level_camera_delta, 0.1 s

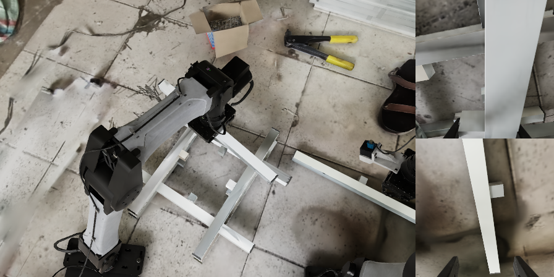R 449 799 213, 1 100 -3, 62 2 78, 52. L 11 788 348, 2 100 3, 68 -3 73, 45. Camera 921, 0 92 38, 100 0 0

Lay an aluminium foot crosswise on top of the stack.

R502532502502483501501 L532506493497482501455
